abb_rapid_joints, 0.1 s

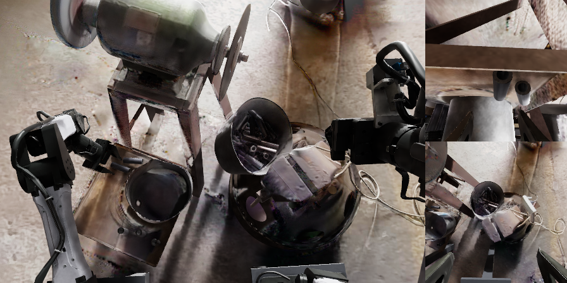R joints -13 76 99 -84 -7 -11, 274 -276 600, 51 1 -86, 1 -100 -1, 92. L joints 16 173 117 -56 23 -46, 388 275 54, -22 -46 -86, 91 -41 -2, 48. Camera 96 -9 1099, 33 -4 -94, -6 -100 2
T_ROB_R: MoveAbsJ [-12.7,76.1,99.4,-83.9,-6.5,-11.2], vmax, fine, tool0;
T_ROB_R: g_MoveTo 91.8;
T_ROB_L: MoveAbsJ [15.7,172.6,116.7,-55.7,23.2,-46.5], vmax, fine, tool0;
T_ROB_L: g_MoveTo 48.2;

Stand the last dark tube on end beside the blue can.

T_ROB_L: MoveAbsJ [15.7,172.2,116.9,-55.7,23.2,-46.4], vmax, fine, tool0;
T_ROB_L: g_MoveTo 47.2;
